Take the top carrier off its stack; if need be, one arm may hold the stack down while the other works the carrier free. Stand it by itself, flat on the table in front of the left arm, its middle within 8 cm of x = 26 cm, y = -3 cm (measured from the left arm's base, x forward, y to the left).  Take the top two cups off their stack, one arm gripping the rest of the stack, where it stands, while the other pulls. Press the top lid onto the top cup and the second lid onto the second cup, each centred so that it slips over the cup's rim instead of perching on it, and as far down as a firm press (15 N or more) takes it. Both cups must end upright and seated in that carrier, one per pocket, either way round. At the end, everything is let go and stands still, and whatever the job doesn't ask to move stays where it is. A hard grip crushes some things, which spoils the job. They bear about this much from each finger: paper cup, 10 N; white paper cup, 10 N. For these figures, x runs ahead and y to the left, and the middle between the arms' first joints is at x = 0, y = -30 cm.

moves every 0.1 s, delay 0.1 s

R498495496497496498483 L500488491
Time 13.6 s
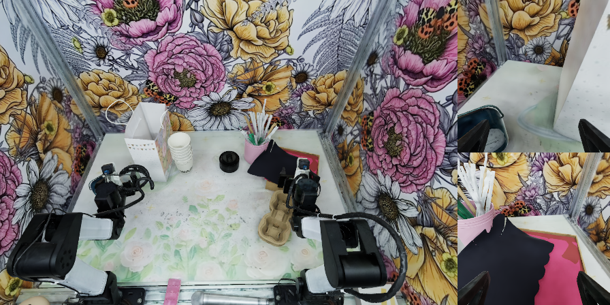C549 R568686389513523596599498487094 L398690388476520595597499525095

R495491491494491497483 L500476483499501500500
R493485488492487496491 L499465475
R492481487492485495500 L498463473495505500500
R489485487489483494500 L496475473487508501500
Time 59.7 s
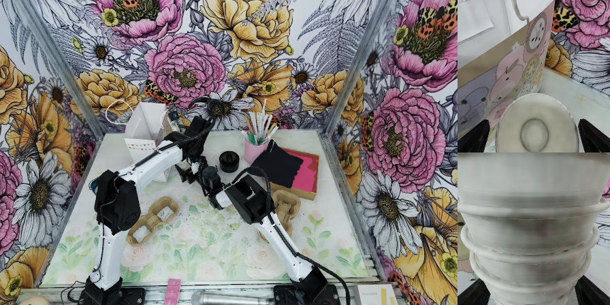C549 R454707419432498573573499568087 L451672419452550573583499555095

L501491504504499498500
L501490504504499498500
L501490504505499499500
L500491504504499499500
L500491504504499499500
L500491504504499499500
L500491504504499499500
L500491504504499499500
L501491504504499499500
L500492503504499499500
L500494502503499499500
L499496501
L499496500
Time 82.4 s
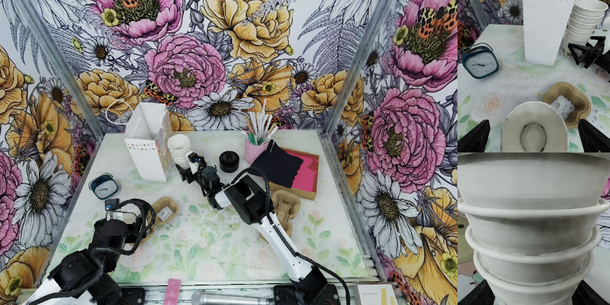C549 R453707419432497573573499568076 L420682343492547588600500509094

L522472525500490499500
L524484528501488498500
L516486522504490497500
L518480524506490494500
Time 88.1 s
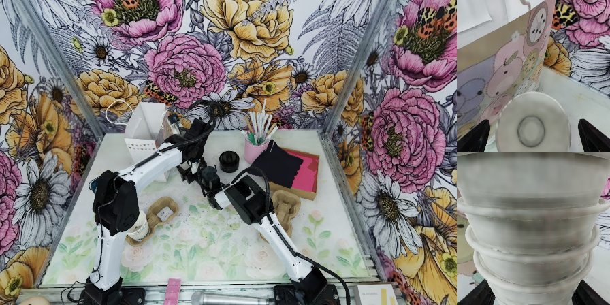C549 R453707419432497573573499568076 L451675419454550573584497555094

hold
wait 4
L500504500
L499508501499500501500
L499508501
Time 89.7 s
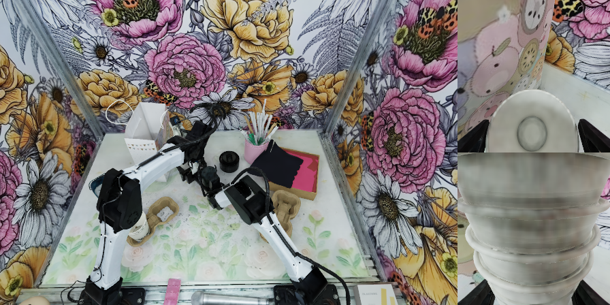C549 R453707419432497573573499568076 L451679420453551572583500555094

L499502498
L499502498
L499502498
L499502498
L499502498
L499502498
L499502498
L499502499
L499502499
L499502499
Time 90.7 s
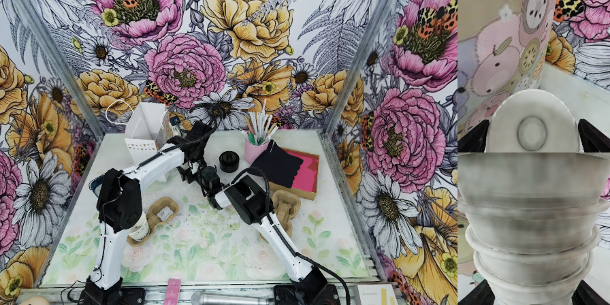C549 R453707419432497573573499568076 L451680420453551572583499556094

L499502499
L499502499
L499502499
L499502499
L499502499
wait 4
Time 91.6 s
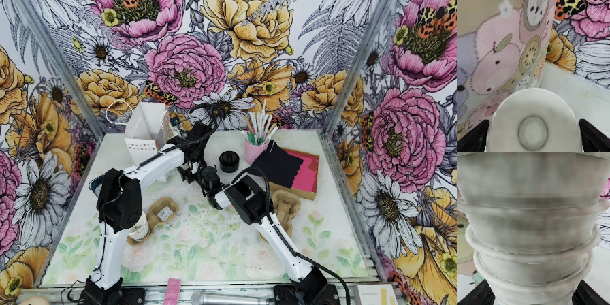C549 R453707419432497573573499568076 L451680420452552571583500556094

hold
L500499500500500501492
L500499500500500501493
hold
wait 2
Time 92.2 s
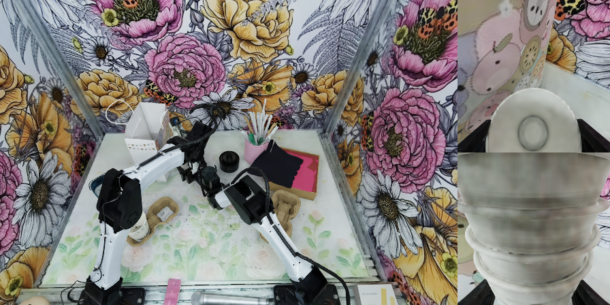C549 R453707419432497573573499568076 L451680420452552571583500556088

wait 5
L500485499503500503495
L501471497506500507495
L504459494510500510495
L504448491514498514508
L505442486515498514500
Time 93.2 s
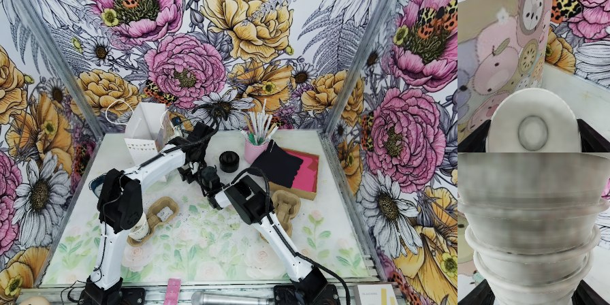C549 R453707419432497573573499568076 L452678419450548573584504555088

L505438482516498514500
L505434482512498508500
L506432483508499504500
L504442487505500500500
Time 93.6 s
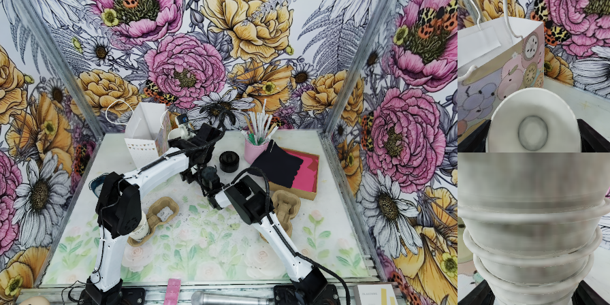C549 R453707419432497573573499568076 L455667416445534577583509555088

L503451477502504497500
L504463466498508494500
L506468464497509493500
L508473459496514490500
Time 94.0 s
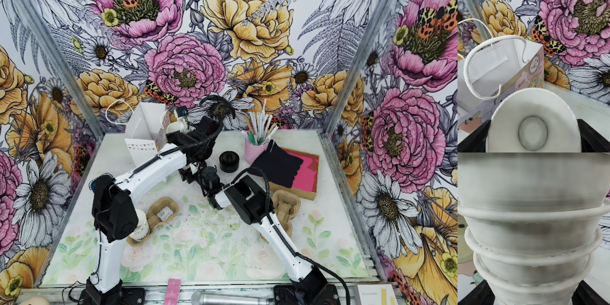C549 R453707419432497573573499568076 L457655410448534578585509552088

L508484456495517489500
L506492461494516490500
L507493465496520490500
L506494467497524491500
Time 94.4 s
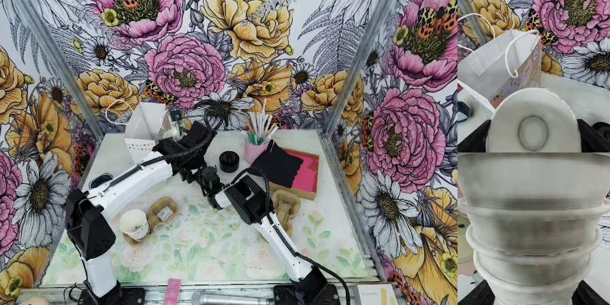C549 R453707419432497573573499568076 L457651397461542582591507541088

L502501467497528493500
L503496471500530492500
L504496478502532492500
L502498482503532493500
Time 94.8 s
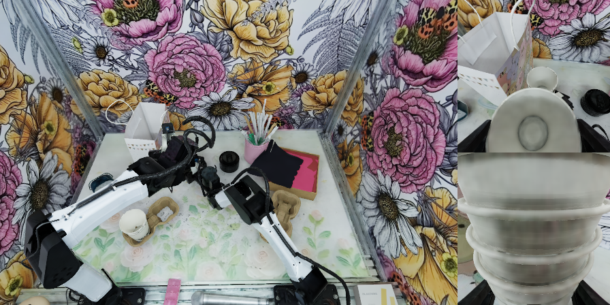C549 R453707419432497573573499568076 L454655385481550585598506518088

L502500484503533494500
L504499483504534495500
L506498482504535495500
L506497480505535494500
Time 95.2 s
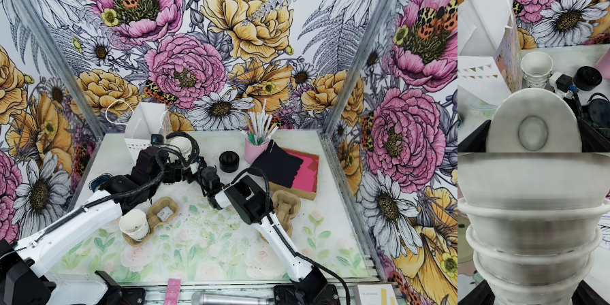C549 R453707419432497573573499568076 L448661379504554584600505492088

L506497479505536494500
L506498478505537495500
L507499477506537495500
L508500475507538495500
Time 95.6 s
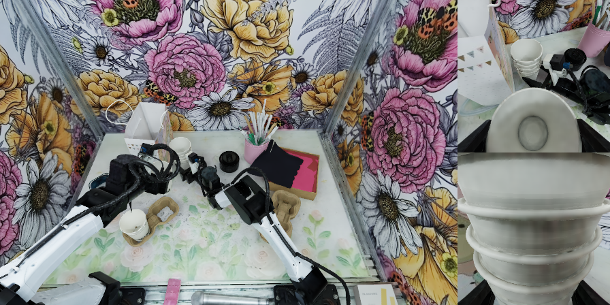C549 R453707419432497573573499568076 L442666373526556579594502467088

L506505474507536495500
L504507476508534495500
L508501481508528495500
L512501484508522496500
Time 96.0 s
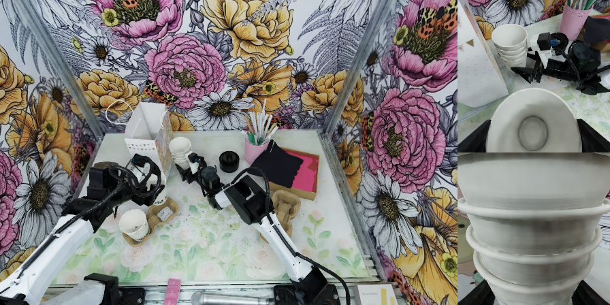C549 R453707419432497573573499568076 L437673367545557569584499446088

L514501487508517496500
L511505488507513496500
L508502491507510496500
L506496495508509496500
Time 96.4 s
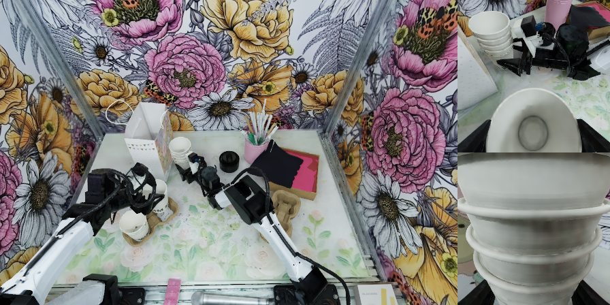C549 R453707419432497573573499568076 L438680363553557562577498436088

L507492497509508496500
L507492498509507496500
L507493497508507496500
L506493497508506496500
